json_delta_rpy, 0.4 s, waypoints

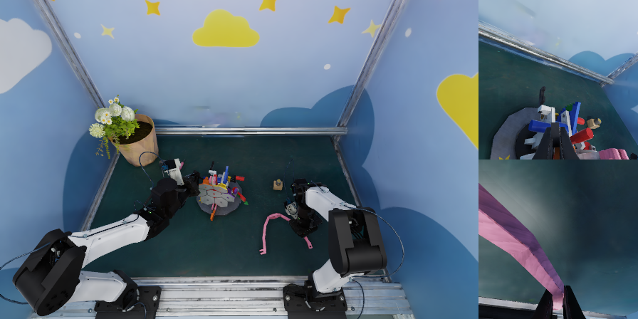R 205 -305 43, -17 -14 -98, 44 -90 5, 8. L 365 101 206, 90 -36 -24, -17 -81 55, 7. Camera -122 -54 889, 63 0 -77, 0 -100 0

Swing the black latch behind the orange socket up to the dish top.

{"right": {"grip": 0.00}, "left": {"position": {"x": -1.6, "y": -9.4, "z": 4.7}, "rotation": {"roll": 10.1, "pitch": -1.0, "yaw": 1.8}, "grip": 0.00}}
